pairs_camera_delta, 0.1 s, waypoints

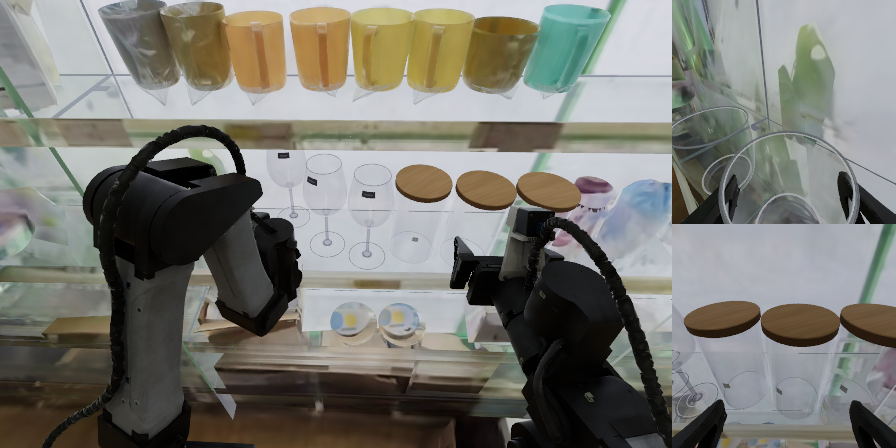R 228 31 512, 3 -60 80, 100 2 -2, 92. L -203 2 658, -67 -49 56, 74 -46 49, 74. Camera 513, -1 -72 -69

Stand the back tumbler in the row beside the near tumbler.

R: position x=+0 y=+0 z=+0 rotation rx=-0.3 ry=+0.2 rz=-0.2 grip=+1 | L: position x=-2 y=+3 z=+4 rotation rx=+0.1 ry=-0.2 rz=+0.3 grip=-11
